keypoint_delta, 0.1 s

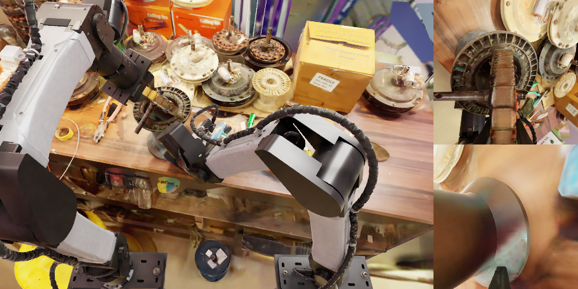R -103 665 409, -35 72 60, 74 61 -30, 0. L -151 453 435, 25 90 34, 53 -43 73, 21. Camera 686, 0 84 55, 100 -1 0

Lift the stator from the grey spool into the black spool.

R506510494508514490510512489 L501473501494499499516484531
